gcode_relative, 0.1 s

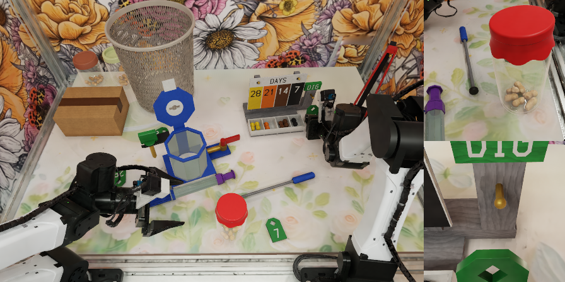R 477 -324 40, 90 11 -42, 11 -99 -2, 37. L 152 75 125, 11 -93 -34, -99 -7 -14, 95. Camera -123 -23 721, 60 3 -80, 0 -100 -3

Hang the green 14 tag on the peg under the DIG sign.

T1 G91 G1 X0.0 Y0.0 Z0.0 A0.0 B0.0 C0.0 S32.1
T2 G91 G1 X0.0 Y0.0 Z0.0 A0.0 B0.0 C0.0 S95.3
